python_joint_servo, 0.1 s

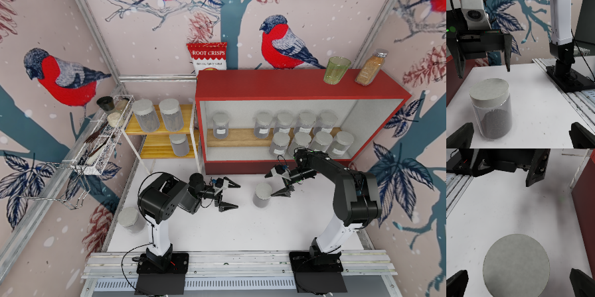R joints 2 102 68 -65 -60 -101, 280 -149 148, -11 86 -50, 99 13 0, 91. L joints -28 110 31 78 72 2, 229 5 145, -16 -99 0, -99 16 -1, 91. Camera -123 66 883, 65 0 -76, -1 -100 0
right.servo_j([0.041, 1.773, 1.184, -1.139, -1.044, -1.759])
right.gripper.move(0.091)
left.servo_j([-0.483, 1.919, 0.538, 1.367, 1.251, 0.029])
left.gripper.move(0.091)

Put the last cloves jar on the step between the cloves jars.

right.servo_j([0.071, 1.801, 1.220, -1.185, -1.034, -1.784])
right.gripper.move(0.092)
left.servo_j([-0.470, 1.873, 0.513, 1.341, 1.272, 0.004])
left.gripper.move(0.092)
